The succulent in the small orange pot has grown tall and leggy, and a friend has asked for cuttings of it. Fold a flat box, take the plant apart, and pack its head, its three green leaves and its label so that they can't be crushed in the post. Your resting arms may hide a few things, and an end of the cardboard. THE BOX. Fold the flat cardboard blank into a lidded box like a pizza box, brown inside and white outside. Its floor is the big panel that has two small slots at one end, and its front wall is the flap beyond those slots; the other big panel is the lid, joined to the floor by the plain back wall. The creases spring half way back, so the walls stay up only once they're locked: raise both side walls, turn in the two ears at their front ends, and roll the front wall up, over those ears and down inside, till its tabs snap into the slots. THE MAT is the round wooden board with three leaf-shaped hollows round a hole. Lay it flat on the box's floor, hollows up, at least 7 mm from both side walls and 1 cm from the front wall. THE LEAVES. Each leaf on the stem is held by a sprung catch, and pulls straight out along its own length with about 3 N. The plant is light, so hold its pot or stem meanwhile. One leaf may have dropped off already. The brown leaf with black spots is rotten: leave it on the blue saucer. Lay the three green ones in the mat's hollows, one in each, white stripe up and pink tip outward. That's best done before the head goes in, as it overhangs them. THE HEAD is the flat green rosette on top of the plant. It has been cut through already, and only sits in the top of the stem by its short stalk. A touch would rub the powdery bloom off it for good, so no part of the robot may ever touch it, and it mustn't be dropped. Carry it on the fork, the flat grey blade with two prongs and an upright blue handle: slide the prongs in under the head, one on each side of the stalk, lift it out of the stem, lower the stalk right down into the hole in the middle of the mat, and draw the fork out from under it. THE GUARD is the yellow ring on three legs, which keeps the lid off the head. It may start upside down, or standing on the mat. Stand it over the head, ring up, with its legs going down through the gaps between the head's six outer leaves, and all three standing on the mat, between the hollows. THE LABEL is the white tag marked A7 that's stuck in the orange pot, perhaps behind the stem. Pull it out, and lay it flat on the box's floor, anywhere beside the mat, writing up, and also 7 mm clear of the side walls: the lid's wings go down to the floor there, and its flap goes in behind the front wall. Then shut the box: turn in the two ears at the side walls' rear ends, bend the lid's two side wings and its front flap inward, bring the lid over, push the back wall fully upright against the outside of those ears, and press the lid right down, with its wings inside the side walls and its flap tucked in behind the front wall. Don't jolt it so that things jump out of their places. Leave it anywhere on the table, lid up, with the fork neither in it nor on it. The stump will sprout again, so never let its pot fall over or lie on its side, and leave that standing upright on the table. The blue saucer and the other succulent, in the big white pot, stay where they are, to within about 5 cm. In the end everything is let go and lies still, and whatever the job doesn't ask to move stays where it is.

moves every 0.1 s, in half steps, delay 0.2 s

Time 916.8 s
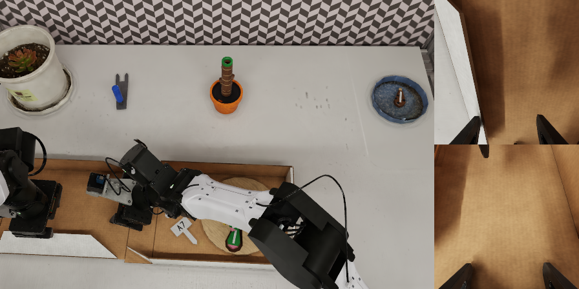C562 R439710326429570507508499600071 L409703314501600499507501600059

R503506497 L501500492
R503506497 L501502492
R503506497 L500504491
R503506497 L500504491
R503506497 L501504494
R503506497 L501504494
R503506497 L500504496
R503506497 L500504496
R503506497 L501504494
R503506497 L500504496
R503506497 L501504494
R503506497 L500502496
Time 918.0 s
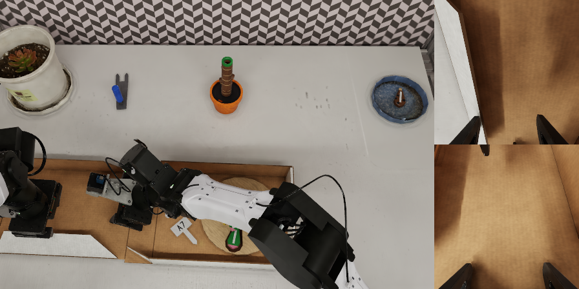C562 R439710326429570507508499600071 L409702314500600500507500600059

R503506497 L500502496
R503506497 L500500496
R503506497 L500500496
R503506497 L499474482
R503506497 L497448468
R503506497 L497422454
R503506497 L496428461
R503506497 L483442470499518502500
R503506497 L470462473497534503500
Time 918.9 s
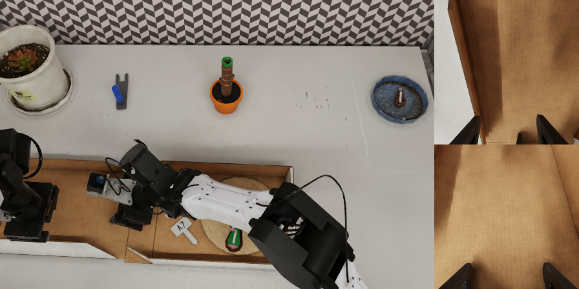C562 R439710326429570507508499600071 L409697311500600501507499600059

R503506497 L460476482498546505500
R503506497 L457480494504554506500
R503506497 L456484500507560508495
R503506497 L455486506508562510495
R503506497 L454488510510564511494
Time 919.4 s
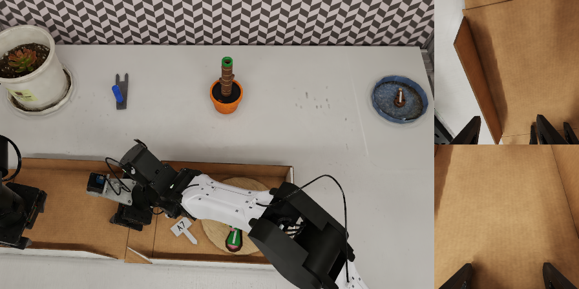C562 R439710326429570507508499600071 L404692307500600502525498597058

R503506497 L453492512510564511500
R503506497 L451492511510564511500
R503506497 L453494512510564511500
R503506497 L457496511509564509500
R503506497 L459498512509564509500
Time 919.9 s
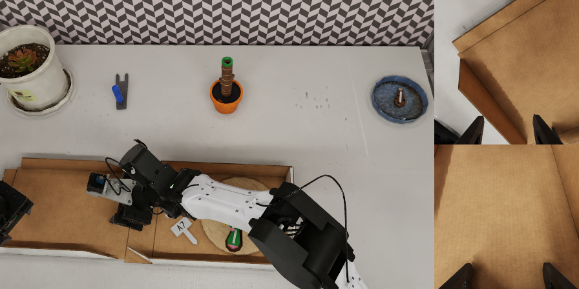C562 R439710326429570507508499600071 L396692309497600507556496583052

R503506497 L459500512510564507493
R503506497 L458502514510564507493
R503506497 L460502515508564506494
R503506497 L462502516508566506500
R503506497 L461500518510566507500
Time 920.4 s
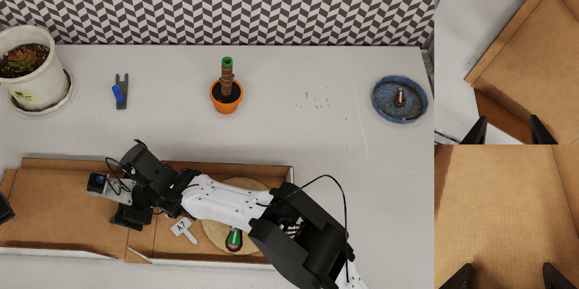C562 R439710326429570507508499600071 L387692309496599513581496559045

R503506497 L458496520512566508500
R503506497 L456492524515566507495
R503506497 L454490528516566507495
R503506497 L454494529518566508495
R503506497 L456500528518566508500
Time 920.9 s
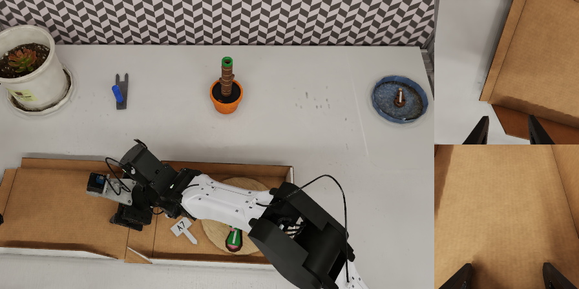C562 R439710326429570507508499600071 L380694310499599516596496527040

R503506497 L466528526515552507500
R503506497 L476552524513538506500
R503506497 L486546520512524503500
R503506497 L492556514510514502500
R503506497 L488554517510508502500
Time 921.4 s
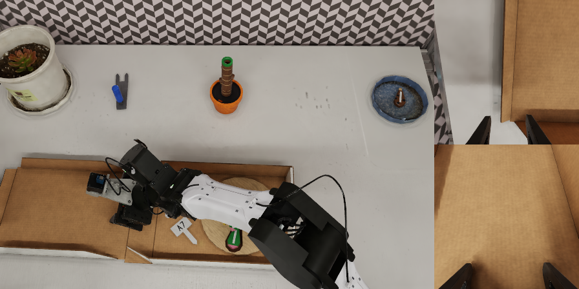C562 R439710326429570507508499600071 L374700312502598520600498498037

R503506497 L488552517511504501500
R503506497 L490532517509504500500
R503506497 L488510517511502501500
R503506497 L490496517510502502500
R503506497 L492498512509502500500
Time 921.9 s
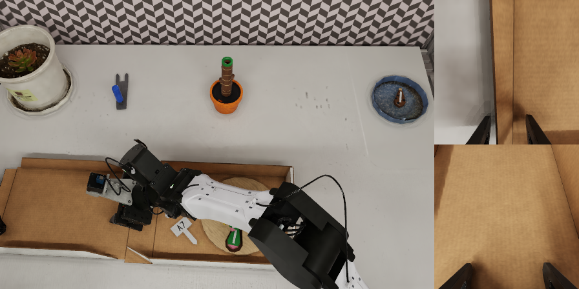C562 R439710326429570507508499600071 L375711312503598521600498494037

R503506497 L506498507505502498500
R503506497 L518498504505502498500
R503506497 L528498502
R503506497 L531494503
R503506497 L532488508
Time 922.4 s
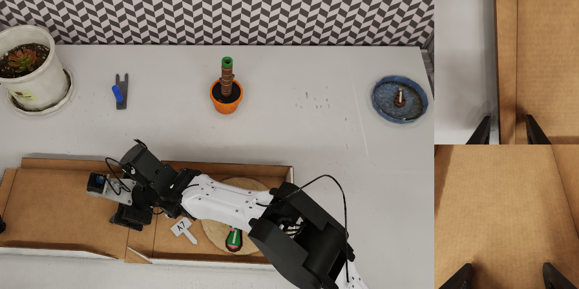C562 R439710326429570507508499600071 L374711312502597522600500494037

R503506497 L525488507
R503506497 L528488506
R503506497 L531488503502500495500
R503506497 L534490502503502493500
R503506497 L537490501501502492500
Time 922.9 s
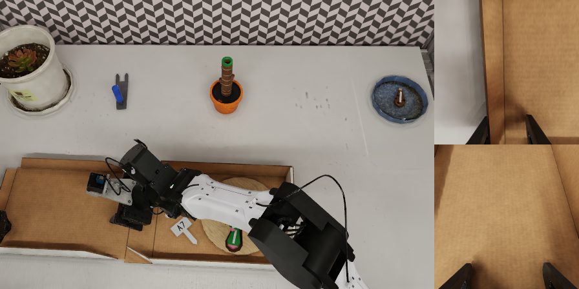C562 R439710326429570507508499600071 L377711313499597524600502494037

R503506497 L535492501501502492500
R503506497 L531494499501502492500
R503506497 L527496499501502492500
R503506497 L525496498500502491500
R503506497 L525496498500502491500
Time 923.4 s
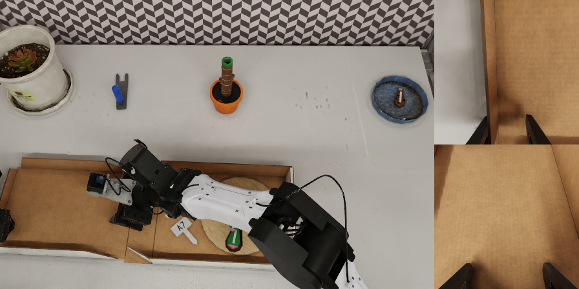C562 R439710326429570507508499600071 L379710313498597524600503495037

R503506497 L525496498500502491500
R503506497 L522496499500504491500
R503506497 L517498497501502492500
R503506497 L514498498501502494500
R503506497 L514498498501502494500
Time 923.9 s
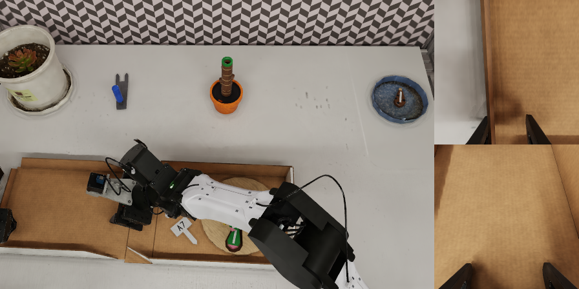C562 R439710326429570507508499600071 L380709313499597524600503494037

R503506497 L514500498499502493500
R503506497 L514502498499502493500
R503506497 L514502498499502493500
R502506496 L507500499499502493500
R503506497 L501496498499502493500
R503506497 L507492499499502493500
R502506496 L513488500499502493500
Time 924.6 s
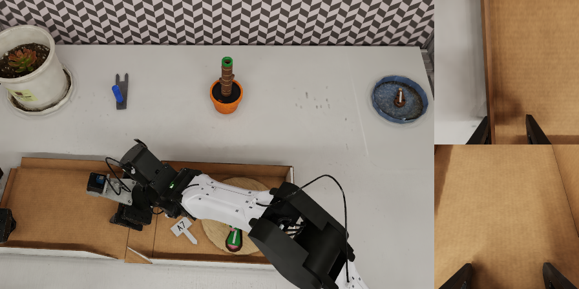C562 R439710326429570507508499600071 L380709313499597525600503494037

R502506496 L519492498
R502506496 L525492498
R502508496 L528496497500502496500
R502508496 L528500497499502493500
R500508496 L524504496499502493500
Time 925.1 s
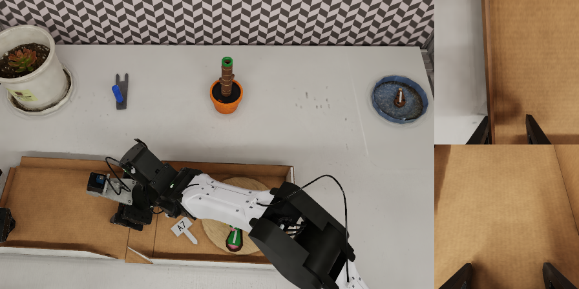C562 R439710326429570506508499600071 L381707313499597525600503495037

R500508496 L521506497497502492500
R498508495 L521506497497502492500
R500508496 L520506496497502492500
R500508496 L520506496497502492500
R500508496 L521506497497502492500
R498508495 L521506497497502492500
R500508496 L521506497497502492500
R500508496 L521506497497502492500
R498508495 L508506497497502492500
R498508495 L495506498497502492500
R500508496 L483506499497502492500
R498508495 L471506500497502492500
R498508495 L460504501
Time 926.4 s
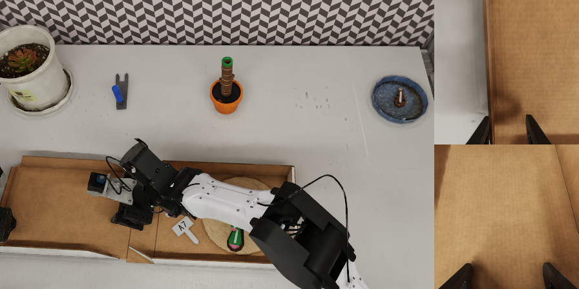C562 R439710326429571506508499600071 L381707313499597526600502495037

R498508495 L449502505
R500508496 L449500505501500507500
R499508497 L450498508500500513500
R499508497 L453498507501500516500
R499508497 L453498507501498518500
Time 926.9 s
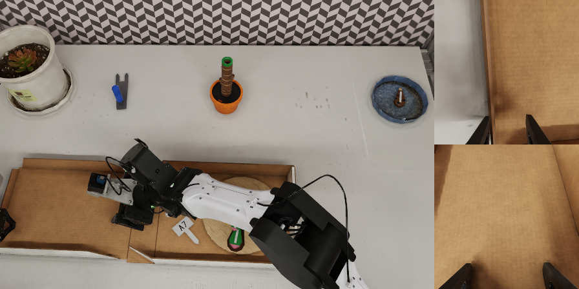C562 R439711326430571506508499600071 L381708313510596525599492493037

R499508497 L464498508499498517500
R499508497 L475498506499498517500
R499508497 L484498506499498517500
R499508497 L492500503499496517500
R499508497 L492500503501496516500
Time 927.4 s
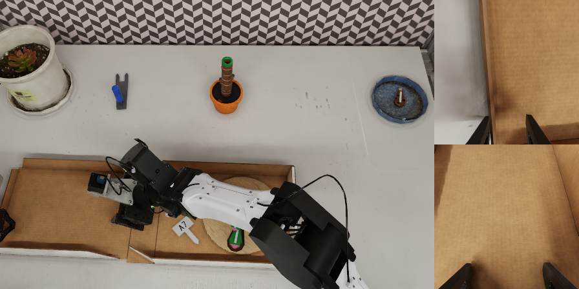C562 R439711326430571506508499600071 L381708313510596524599492492037

R499508497 L498500504501496512500
R499506497 L504500502500498509500
R499508497 L508500501501498507500
R499508497 L513500501501498507500
R499508497 L515502500
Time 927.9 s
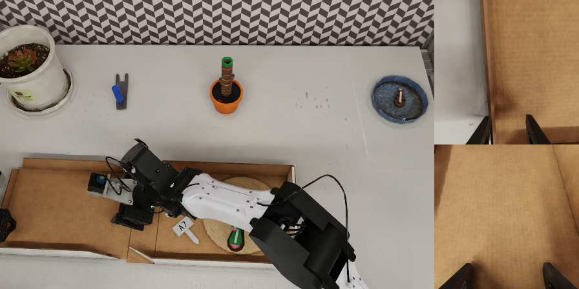C562 R439710326430571506508499600071 L381708313504597524600497493037

R499508497 L520502500
R499508497 L516504499
R499508497 L512504499
R499508497 L507504499
R499508497 L505504498
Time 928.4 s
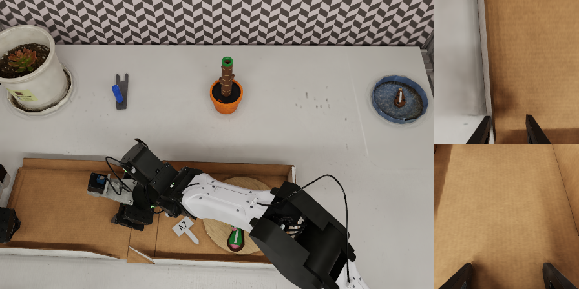C562 R439710326430571506508499600071 L384707313502597525600500493037

R499508497 L505504498
R499508497 L505504498
R499508497 L505504498
R499508497 L503504497
R499508497 L501504498
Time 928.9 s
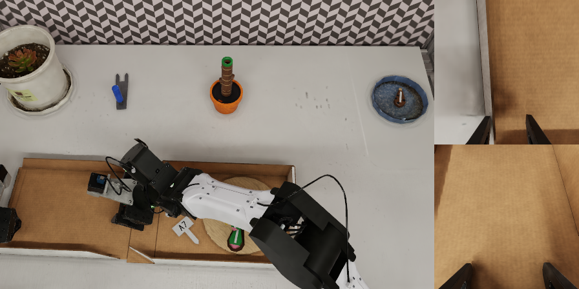C562 R439710326430571506508499600071 L384707313502597525600500494037

R499508497 L499504497
R499508497 L499504497
R499508497 L499504497
R499508497 L499504497
R499508497 L499504497
R499508497 L499502497
R499508497
R499508497
R499508497
R499508497
R499508497
R499508497
R499508497
R499508497
R499508497
R499508497
R499508497
R499508497
R499508497
R499508497 L494474495
R499508497 L485444493498498499500
R499508497 L484438493
R499508497 L477416496502496501500
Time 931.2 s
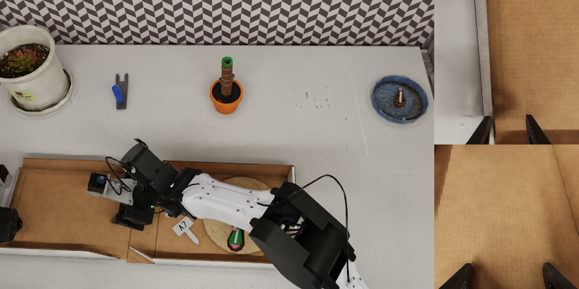C562 R439711326430571506508499600071 L385707313502597525600499494037

R499508497 L469400501508496506500
R499508497 L462404511512496512500
R502478496 L482414510511498514494
R506448496500496500500 L506430501506500511494
R508418497 L520432496501498512500
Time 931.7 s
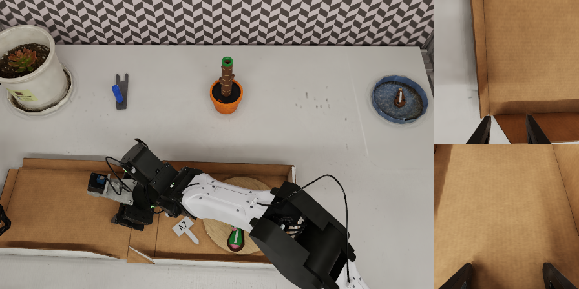C562 R439710326430571506508499600071 L384696310507598520600494496036

R508414497 L507438503505498513500
R516392499501498507495 L507440503505494518494
R519368502505498513495 L512444499503494517494
R524346504507498519500 L523440497502494519500
R506352511511498525500 L507446503505492518500
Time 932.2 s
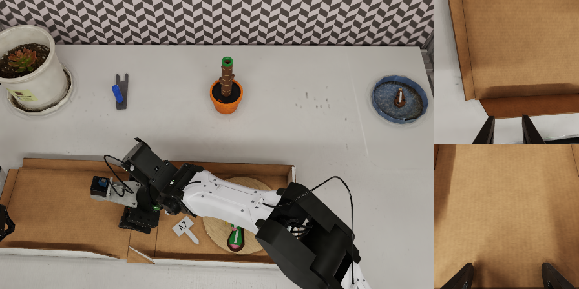C562 R445710323437578501506503600068 L392690306509599514599492494027

R489370519514498528500 L487456509510490518500
R500380513514498528491 L492460507508490517493
R522380505512496527491 L506458505508492517493
R538360500512496527495 L523454502505494518500
R514354513514498533500 L510456507510494518500
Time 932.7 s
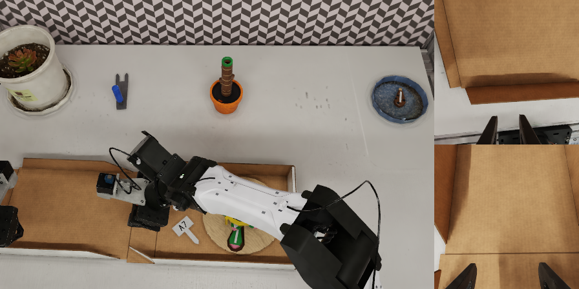C562 R452702320440580500506504600061 L399686303509599509599492494021

R492366518517496534500 L492462512510490516500
R500376509515496531492 L497468512510490516493
R522382499512496527492 L514472508510492516493
R538366493512496527500 L531472505509494515500
R521364503515496531500 L517474506510492516500
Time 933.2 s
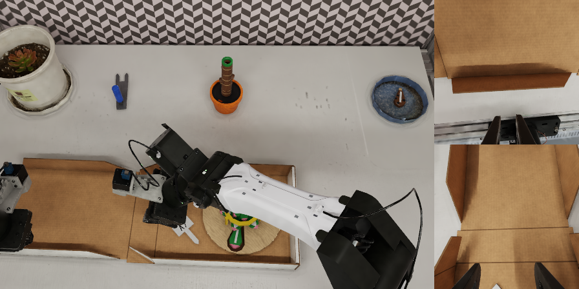C562 R461694319440580500506504600053 L406684299508600503600493493015

R522360505516496532492 L517484501507488514495
R529370500513496530492 L522490499505488513495
R543374493512496527495 L535494496505490513500
R529382498512496527500 L522492501508488510500
R529378498514496528492 L521492503510486511494
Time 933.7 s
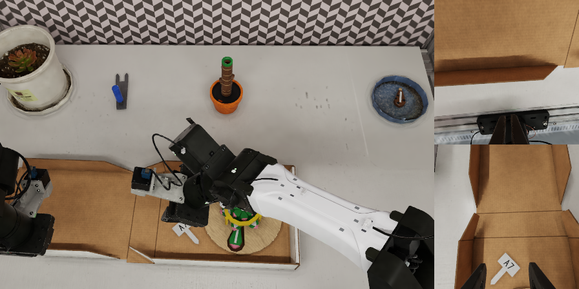C562 R471683316439579501506504600043 L416683296505600498599495491006

R534380493513494525492 L525492503508486510494
R547378488513494525495 L539494500508490510500
R534386493513496525500 L527492508510488507500
R512404497513496525500 L537500515513486506500
R491426500513494525500 L552504521515486505500
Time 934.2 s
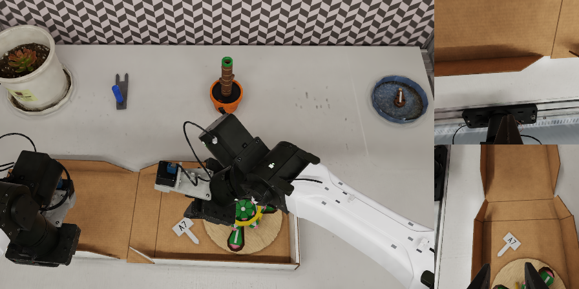C562 R483672314438579501507504600035 L425685291503600493599497490000

R483436503513494524500 L572512524515490505500
R481436507513496525500 L553506533518486504500
R481434509514496526500 L558508537522482501500
R480434511514496526500 L568508540522482499500
R480436511515496525500 L585512536522488499500
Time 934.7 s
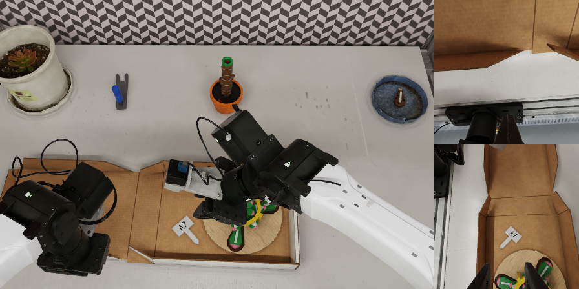C562 R486670313438579500506505600035 L436688288499599489599500490000

R482446511513498519500 L566508539523486497500
R484466510509500513500 L541500545525484494500
R489480510506500507500 L522494548525484494500
R493488510 L514518546522490495500
R497492507 L512540545520492496500
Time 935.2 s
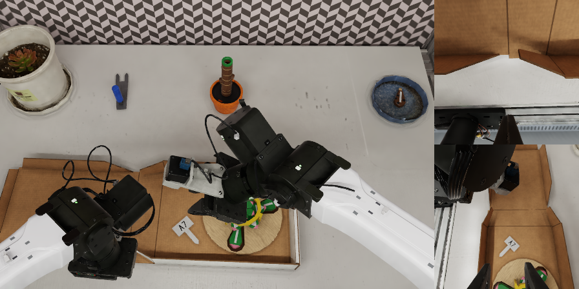C562 R483663313431572502504501600035 L446691287497599490600502492000

R498496505 L511558544520494496500
L516562551522494495500
R502506501 L528536574526494492500
R502506501 L538510596526494490500
R502506501 L543490614526496490500
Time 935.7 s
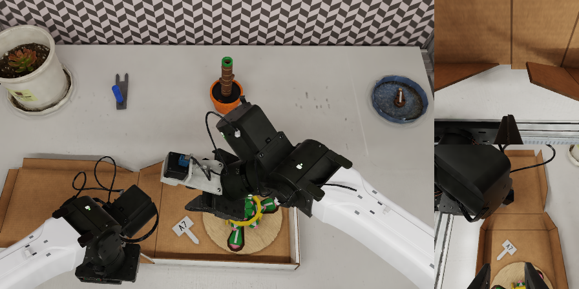C562 R482661313429571503504499600035 L446702286495599487600504493000

R502506501 L546480620526498490500
R502506501 L550478613526500490500
R502506501 L551480600525500494500
R500506500 L557482583523500493500
R500506500 L564482573523500493500
